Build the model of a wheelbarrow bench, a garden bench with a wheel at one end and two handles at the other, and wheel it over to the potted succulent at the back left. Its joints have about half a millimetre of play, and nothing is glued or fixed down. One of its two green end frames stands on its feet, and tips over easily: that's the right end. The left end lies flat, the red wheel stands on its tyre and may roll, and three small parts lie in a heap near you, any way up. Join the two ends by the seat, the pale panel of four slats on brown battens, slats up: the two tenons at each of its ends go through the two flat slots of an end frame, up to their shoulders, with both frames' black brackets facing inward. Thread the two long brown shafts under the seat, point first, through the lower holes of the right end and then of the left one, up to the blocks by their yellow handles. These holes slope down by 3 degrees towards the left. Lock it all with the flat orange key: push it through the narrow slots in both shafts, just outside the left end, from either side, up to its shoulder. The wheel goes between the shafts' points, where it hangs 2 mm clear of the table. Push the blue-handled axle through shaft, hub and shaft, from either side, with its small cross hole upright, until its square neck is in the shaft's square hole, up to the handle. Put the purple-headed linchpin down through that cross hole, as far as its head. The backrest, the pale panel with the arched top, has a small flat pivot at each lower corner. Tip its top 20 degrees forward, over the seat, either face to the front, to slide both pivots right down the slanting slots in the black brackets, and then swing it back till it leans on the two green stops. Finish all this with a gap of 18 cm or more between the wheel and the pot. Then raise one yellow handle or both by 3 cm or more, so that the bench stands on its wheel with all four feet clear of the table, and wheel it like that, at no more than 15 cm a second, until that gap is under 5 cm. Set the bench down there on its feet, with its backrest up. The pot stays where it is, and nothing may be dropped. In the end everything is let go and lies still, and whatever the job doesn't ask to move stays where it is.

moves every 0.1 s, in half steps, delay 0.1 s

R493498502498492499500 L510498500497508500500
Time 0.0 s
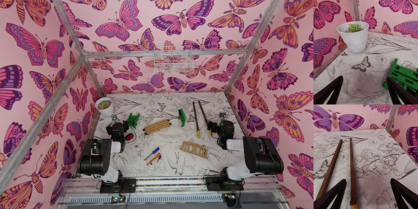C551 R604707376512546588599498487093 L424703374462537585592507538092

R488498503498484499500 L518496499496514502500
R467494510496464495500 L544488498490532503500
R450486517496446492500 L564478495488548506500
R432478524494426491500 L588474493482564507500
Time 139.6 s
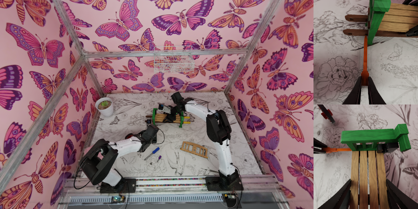C551 R508706384437577504508501600066 L486713355510577563599494491015

L501502506
L500502507
L500502510
L500500510
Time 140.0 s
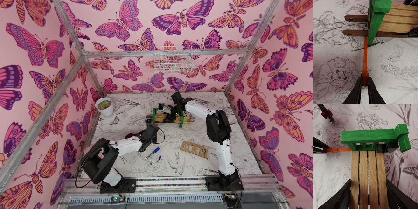C551 R508706384437577504508501600066 L486713356510578562599494491015

L501500508
L501500508
L500500507
L500500507
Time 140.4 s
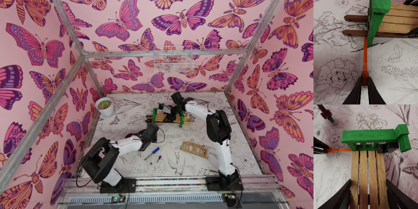C551 R508706384437577504508501600066 L486713357510578562599494491015

L501500506
L501500506
hold
hold
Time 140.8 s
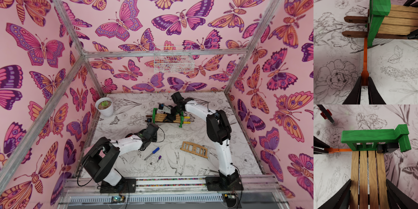C551 R508706384437577504508501600066 L487713358510578562599494491015

hold
L499500502
L499500504
L500500510
L501500516
L500500523
L501500526
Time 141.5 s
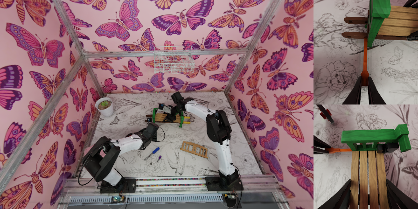C551 R508706385437577505509501600066 L487713360510577562599494491015

L500500523
L502500521
L500500520
L502500521
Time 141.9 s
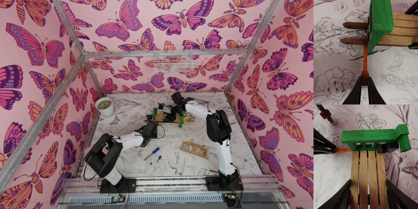C551 R508706385437578505509501600066 L487713364510577562599494491015

L500500520
L500500517
L500500513
L500500513
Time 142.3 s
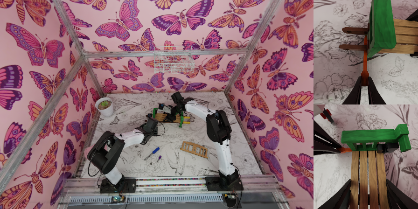C551 R508706385437577505509501600066 L488713367510577562599494491015

L500500513
L500500510
L499500504
L500500503
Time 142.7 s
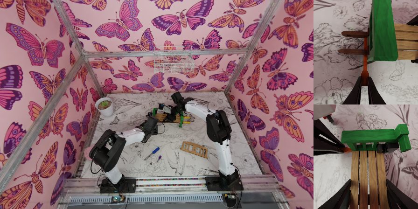C551 R508706385437577505508501600066 L488713370510577562599494491015

hold
hold
hold
hold
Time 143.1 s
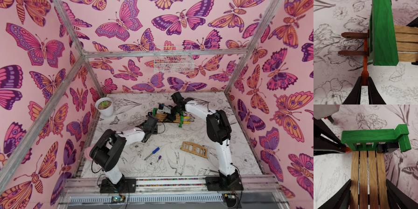C551 R508706385437577504508501600066 L488713370510577562599494491015

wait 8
L498500499
L499500502
L499500504
L500500510
L501500516
L501502518
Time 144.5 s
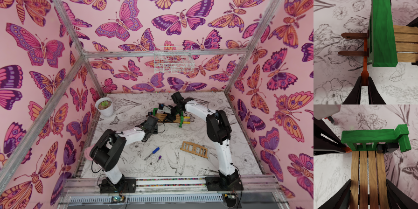C551 R508706384437577504508501600066 L488713371510578562599495491015

L500500520
L502500521
L501500518
L502502514
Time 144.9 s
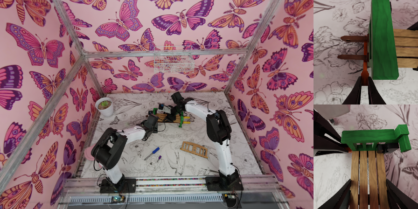C551 R508706384437577504508501600066 L488713373509578562599495491015

L500502510
L501500508
L500500507
L500500507
L500502507
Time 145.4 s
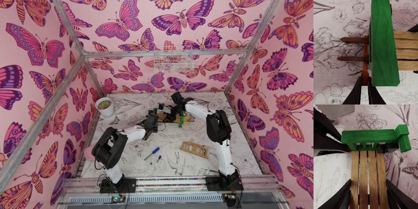C551 R508706384437577504508501600066 L488713373510578562599495491015

L501500506
L500500503
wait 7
L500500503500498500514
L500500503500498500513
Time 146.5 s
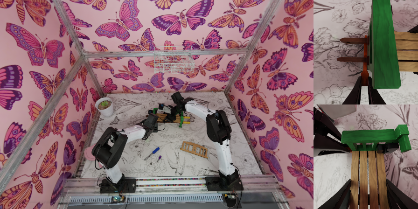C551 R508706384437577504508501600066 L488713374510578562599495491015

L500500503500500500511
L500498497
L503488490
L505480484
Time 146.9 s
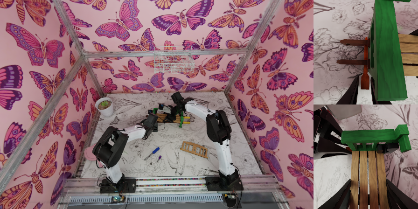C551 R508706384437577504508501600066 L488713375510578562599494491027

L502460471
L497438460
L483420450502506501510
L468416443502512501510
R500496500 L429442432501528506518
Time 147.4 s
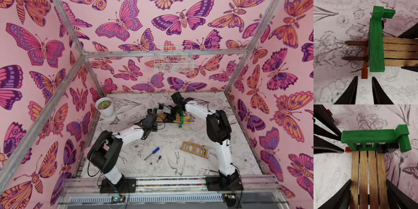C551 R508706384437577504508501600066 L487701371513575565599492490036

R500494500 L400476417498546509513
R507490498500496500490 L367514408498564513507
R511486496502492501490 L368524406500582513500
R518484486502482501490 L381532406502596511500
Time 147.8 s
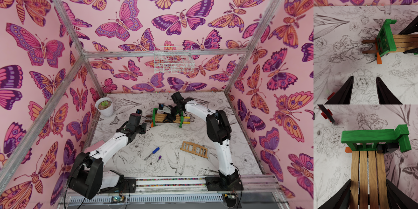C551 R508706384437577503507502600066 L463697362521573565597495475048

R524484481502476501490 L399534402504606508500
R530484477502472501490 L424540401505608504500
R531486478504472501490 L444540398506608499500
R526490485504476501490 L477524418508592493500
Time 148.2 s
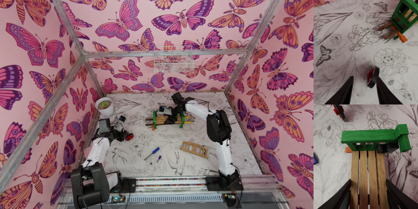C551 R510706378437578494493503600066 L439703352537576553583499444048

R523494492504482501490 L495504436512576491500
R519496502503490502490 L520490453513556490500
R517496508 L535488464508540489500
R513496512 L539488472504526488500
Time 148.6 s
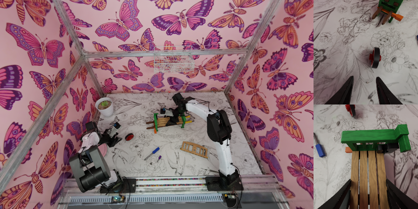C551 R511706376438577489485502599066 L435704348550574545565503424048

R512496514 L532490477500516487500
R514496515503502502523 L528490479498510486500
R514496515503502502523 L526490482496506485500
R512496514503502502521 L522492484497504488500
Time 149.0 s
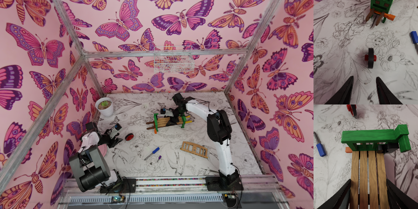C551 R512706375437577488485503599086 L437704346554572543560503420048

R511498516 L516494489496502492500
R504498511 L508498493
R500498507 L505498496
R498498503
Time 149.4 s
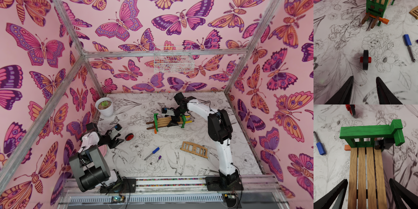C551 R513706377437577489486502599087 L439703345557571541559499420048

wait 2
R504492505
R508484506
R518464506
R527442508
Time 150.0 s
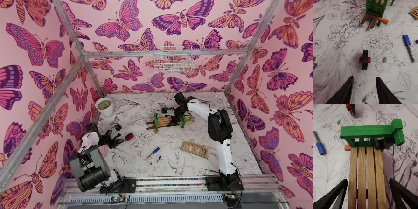C551 R514706377437577489485502599087 L439703345557571541559499420048

R528426496502496501500
R524416478502490504500
R500426433498474509500
R478440399496462512500
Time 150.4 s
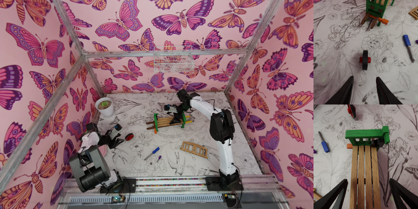C551 R518697377437577488483501598087 L439703345557571542560499420048

R455460364492450517500
R440480337490442520500
R437494330488440519500
R442498341490442520500
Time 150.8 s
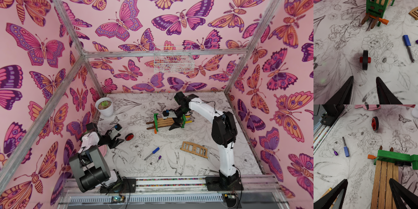C551 R510694356437571469457502590087 L439703345557571542560499420048

R456520375493452520488
R469542402495462516488
R483572442498476513477
R488588473502488511483
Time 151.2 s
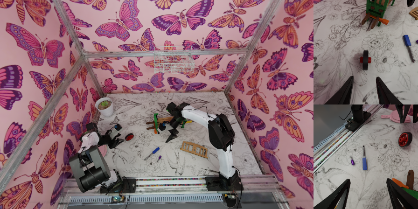C551 R504700338441565452438502578069 L439703345557571542560500420048

R489582492501494508465
R491574498501496506474
R490550500500498503486
R492530497
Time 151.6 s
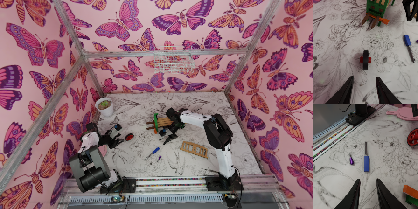C551 R504710338440564453436498577035 L438703345557571542560500420048

R496520495
R499518492494498498500
R501518488492498497500
R501516488492498497500
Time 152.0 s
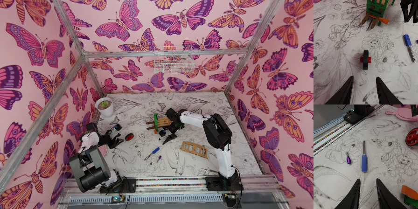C551 R503711338439564453436496577035 L438703345556571542560500420048

R501512488494500498500
R502504491
R501500496
R500498500
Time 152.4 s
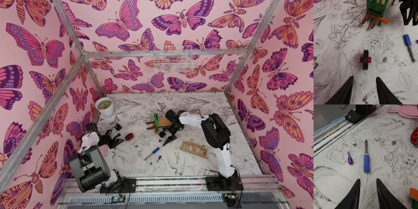C551 R503712337440563451436498577035 L438703345556571542560500420048

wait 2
R496500499 L503504502
R494504495500500497500 L508506503
R487512490 L514516508
R482520484 L520524510498500499500
R477530480498502496500 L524534511
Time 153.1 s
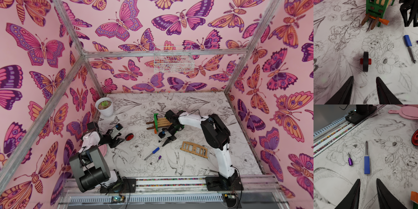C551 R502713335440563451435498576035 L440703347557571542558501419048

R478534483496504495500 L523540510495500496500
R480532487499504494500 L518540509494500498500
R485522496501506496500 L511536506494498498500
R488518499501504496500 L509532502494498498500
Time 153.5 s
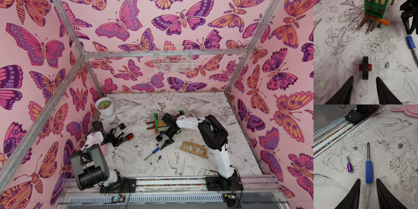C551 R498717331441563449435501576035 L444706349557571541557502418048

R490518500 L510532500494498498500
R488520499 L511534498492498497500
R490522497 L512536497492498497500
R492520497 L509532494492498497500
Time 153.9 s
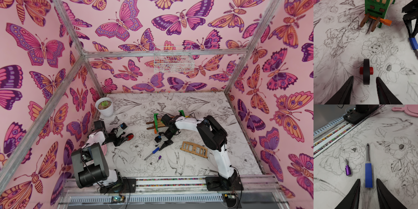C551 R497718330441563450435501576035 L445708350557571542557502418048

R494520498501504496500 L509530494492498497500
R496518499501504496500 L509530494492498497500
R496516502 L508528493492498497500
R498514503 L507526490492498497500
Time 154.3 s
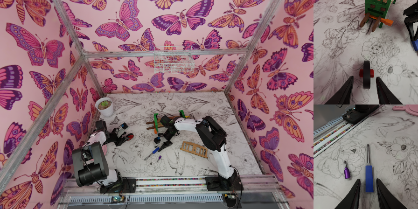C551 R496719329441563450436501577035 L446709351557571542557502418048

R499514504 L503524490494498498500
R502512504 L504524488491500498500
R502512504 L504522488491500498500
R502512504 L504522488491500498500
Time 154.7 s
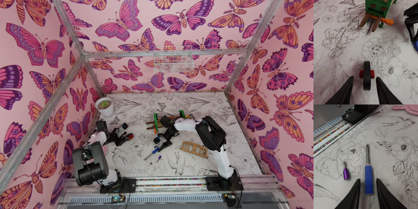C551 R495719329441563450436501577035 L446710351557571541557502418048

R502510504 L503518490494500498500
R502506501 L502512491
L501506496
hold
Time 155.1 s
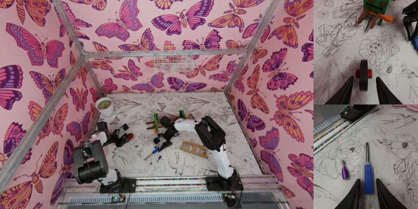C551 R496721330442564451437502577035 L447712350558571539557499418048

hold
hold
hold
R500496500500500500465 L500500500500500500460
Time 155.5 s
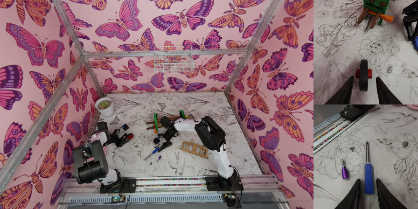C551 R496721330442565451437502577035 L447712350558571540557499418048

R500496500500500500465 L500500500500500500460
R500498500500500500485 L500500500500500500469
R500498500500500500485 L500500500500500500486
R500498500500500500485 L500500500500500500486
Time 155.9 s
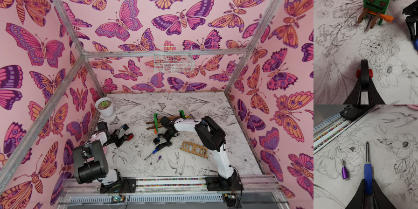C551 R496721330442565451437502577016 L447712350558571540557499418014

L500500500500500500486
R500490500
R500484500
R497466500 L503494502500502500490
R497448500500504500490 L505488506500504500490
R493438502502518501490 L521482526502516497490
R488428506506532505490 L539474544504528495490
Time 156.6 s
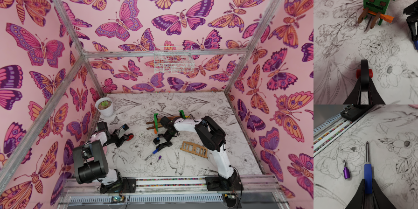C551 R496720329443565451438505579016 L447712350558572538556498417014

R483436510508554506490 L560472573506546492490
R472452517511570508490 L575470586508556489490
R464466525511584508490 L584476585508558486490
R454468538513592512490 L588480573508554483490
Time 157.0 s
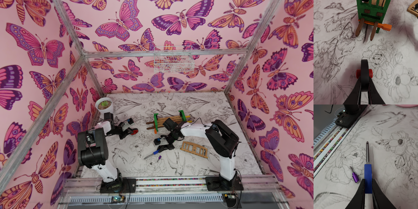C551 R498716324435569468462507592016 L456711365567570524534500406014

R450460550516598515490 L579484544504542485490
R447452558518602519490 L570488527501530486490
R450446560522604521490 L551488508498518489490
R454444561522606521490 L538488503500510490490
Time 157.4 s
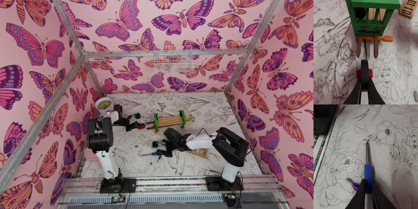C551 R495718323431572500503503600016 L467712372573567512516500401014

R462444561520608520490 L522486501500504493490
R469444562519610522490 L515484504500502493490
R477446558519610522490 L510484503500502493490
R480448557519610522490 L509484504502502491490
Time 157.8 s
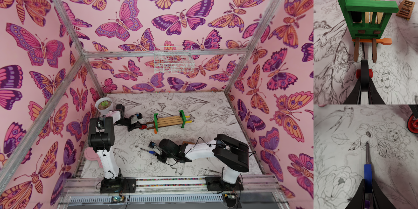C551 R491717324439572534545496589016 L468712371573567510515499401014

R480450557518612519490 L509484504500502493490
R489462552516612515490 L509486504500500493490
R501472546514610511490 L509486504500500493490
R513480540514606508490 L508490503
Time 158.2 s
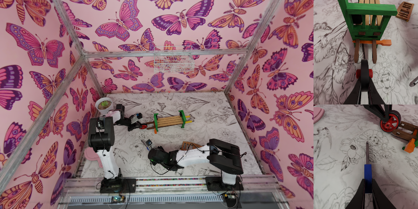C551 R485714327459567561581496559016 L469711372575566511515499401014

R522486547515594506490 L505492504
R530488550515580504490 L502496501
R534492555514556501490
R527492558514538498490 L500502497
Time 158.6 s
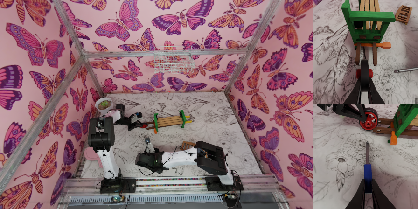C551 R484714330484566573597496525016 L470710372576564511514500401014

R519490552513522500490
R510486547514516501490
R502482537513512502490
R498482529515508504490
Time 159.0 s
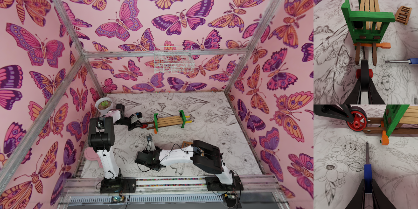C551 R487716334490566574598494519016 L470710372576564511515499401014

R496480525513508502490
R496480525513506502490
R496480525513506502490
R496480525513506502490
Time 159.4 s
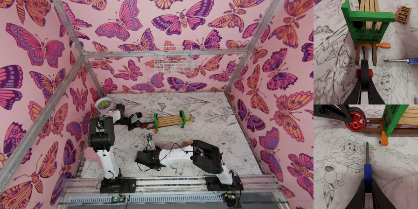C551 R487716335490566574598494518016 L470710372576564511515499401014

R496482519512506504490
R496486515509504504490
R497492510506502502490
R498496506
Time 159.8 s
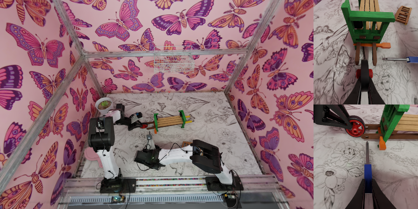C551 R487713337491562578599494516016 L470710372576564511515499401014

hold
hold
hold
hold
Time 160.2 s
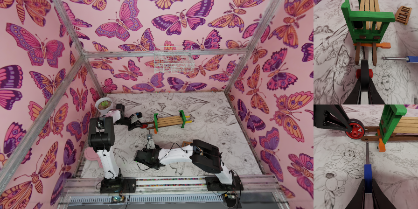C551 R486713337491561578599495515016 L470710372576564511515499401014

R500502500499500502490 L501504498
R499502502498500503490 L504504498
R498502506 L508508499500502503490
R498504509495500504490 L514512498
R498504509495498504490 L520512500
R498504506495498504490 L522512501
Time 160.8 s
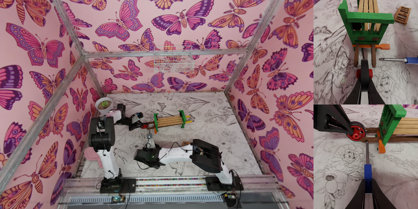C551 R487713339491561579599496514016 L472710372576564509513499401014

R496506499495496504490 L522512504
R498506493494496501490 L521510506
R499508492494496501490 L515508506
R500508490494496501490 L514508505
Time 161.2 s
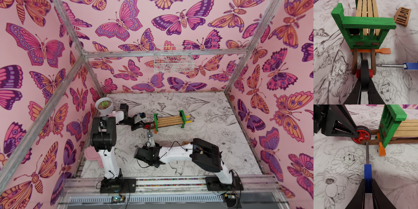C551 R486712340491561579599497514016 L476711372576564509513498401014

R500508490494496501490 L512508504
R502508491496498499490 L513506502
R502504494 L510506503
L508506503
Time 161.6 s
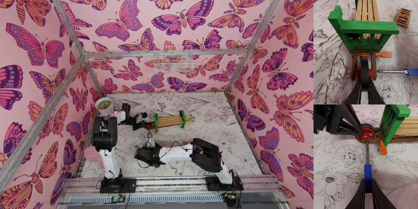C551 R486714340490562578599497515016 L479711372576564509513498401014

L503506502
L500506503
L499506502
L497506500
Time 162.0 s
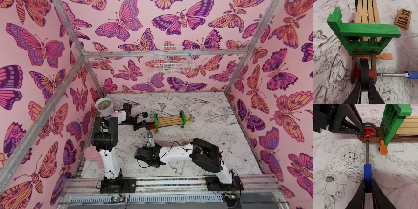C551 R486714340490562578599497515016 L479711372576564509513497401014

L497506500
L497506500
L499504502
hold
